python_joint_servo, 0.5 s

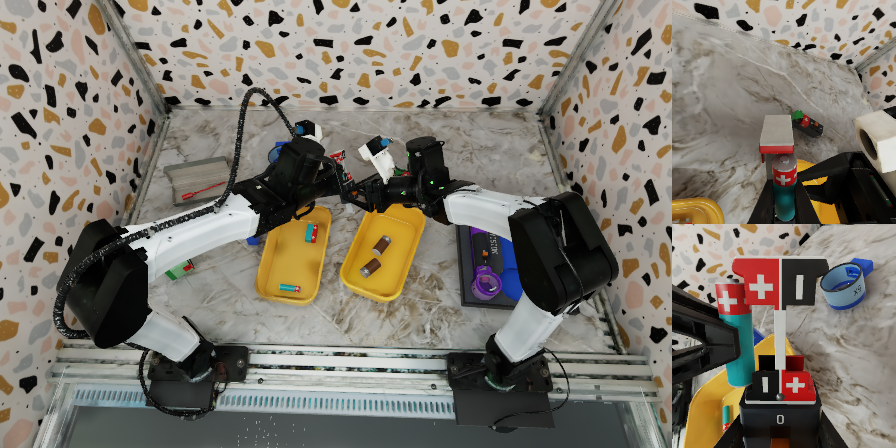R joints 26 100 55 11 -45 9, 345 -5 148, 22 89 -40, 74 -42 -52, 44. L joints -41 87 59 -4 -9 -40, 362 28 203, 74 -43 -52, -16 -86 49, 14. Camera -136 0 842, 50 3 -87, 3 -100 -2
right.servo_j([0.452, 1.744, 0.959, 0.186, -0.788, 0.158])
right.gripper.move(0.044)
left.servo_j([-0.718, 1.523, 1.030, -0.067, -0.154, -0.703])
left.gripper.move(0.014)

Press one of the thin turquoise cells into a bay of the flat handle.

right.servo_j([0.452, 1.744, 0.959, 0.183, -0.788, 0.158])
right.gripper.move(0.030)
left.servo_j([-0.713, 1.523, 1.027, -0.069, -0.160, -0.704])
left.gripper.move(0.000)
